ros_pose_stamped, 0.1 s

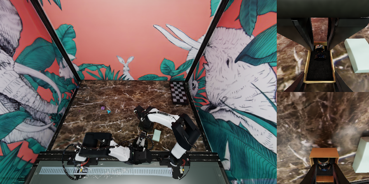R 187 -114 40, -4 0 -100, -33 -95 1, 26. L 138 -97 19, 85 -30 -42, -33 -94 0, 46. Camera -132 -54 874, 64 0 -77, 1 -100 1
right_pose: {position: {x: 0.1874, y: -0.1145, z: 0.0403}, orientation: {x: 0.986, y: -0.165, z: -0.020, w: 0.003}}
right_gripper: {position: 0.0262}
left_pose: {position: {x: 0.1380, y: -0.0970, z: 0.0195}, orientation: {x: 0.832, y: -0.141, z: 0.529, w: 0.090}}
left_gripper: {position: 0.0460}

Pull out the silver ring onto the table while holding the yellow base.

right_pose: {position: {x: 0.1891, y: -0.1138, z: 0.0321}, orientation: {x: 0.986, y: -0.168, z: -0.018, w: 0.000}}
right_gripper: {position: 0.0259}
left_pose: {position: {x: 0.1372, y: -0.0960, z: 0.0166}, orientation: {x: 0.833, y: -0.145, z: 0.527, w: 0.085}}
left_gripper: {position: 0.0414}
